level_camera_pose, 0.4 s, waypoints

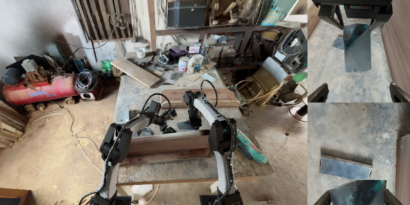R 253 777 507, 23 97 -1, 0 -2 -100, 74. L 107 763 488, 82 57 7, 10 -2 -100, 92. Camera 872, -2 75 67, 100 2 0
R563694377523597499500498400074 L527691372582557507510498400092

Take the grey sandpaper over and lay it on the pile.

R565692376524597498498499400055 L527691372582557507509499400093
